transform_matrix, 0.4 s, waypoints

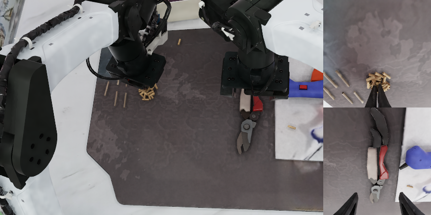R 314 -18 76, 1 1 -100, -8 -100 -1, 64. L 360 201 29, 0 -1 -100, -38 -93 1, 3. Camera 10 11 719, 39 20 -90, 7 -98 -18
right matrix: 0.997 -0.076 0.006 0.314 -0.077 -0.997 0.013 -0.018 0.005 -0.014 -1.000 0.076; gripper: 0.064
left matrix: 0.927 -0.375 -0.003 0.360 -0.375 -0.927 -0.009 0.201 0.001 0.009 -1.000 0.029; gripper: 0.003

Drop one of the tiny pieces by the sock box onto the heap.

right matrix: 0.997 -0.076 0.005 0.314 -0.076 -0.997 0.013 -0.018 0.004 -0.013 -1.000 0.076; gripper: 0.065
left matrix: 0.927 -0.376 0.006 0.362 -0.375 -0.927 -0.009 0.201 0.009 0.006 -1.000 0.029; gripper: 0.018
